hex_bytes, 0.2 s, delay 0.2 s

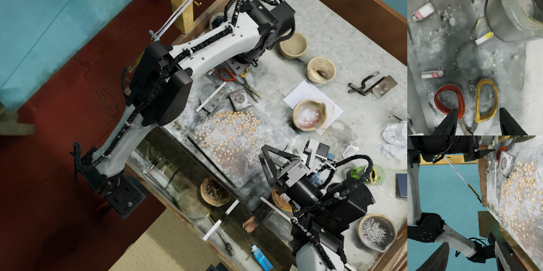R 150 585 92, -62 18 76, 11 98 -15, 55. L 106 693 380, -9 97 23, 75 -8 66, 49. Camera 740, 2 97 22, 100 -2 0

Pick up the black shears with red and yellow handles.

8287DB80E8377E68616978008008008008008007D7
